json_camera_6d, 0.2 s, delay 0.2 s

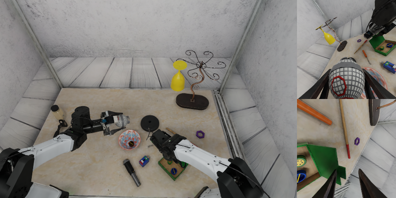R 173 239 828, 49 14 86, 55 -82 -18, 50. L -131 106 818, 91 -13 40, 23 95 -21, 64. Camera 895, -1 -66 -75
{"right": {"position": [0.173, 0.239, 0.828], "rotation": [-0.679, -0.562, 0.472, 0.549, -0.816, -0.181], "gripper": 0.050}, "left": {"position": [-0.131, 0.106, 0.818], "rotation": [0.351, -0.288, -0.891, 0.234, 0.948, -0.214], "gripper": 0.064}}

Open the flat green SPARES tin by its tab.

{"right": {"position": [0.154, 0.234, 0.794], "rotation": [-0.712, -0.521, 0.470, 0.531, -0.838, -0.126], "gripper": 0.050}, "left": {"position": [-0.131, 0.106, 0.818], "rotation": [0.351, -0.290, -0.890, 0.233, 0.948, -0.217], "gripper": 0.054}}
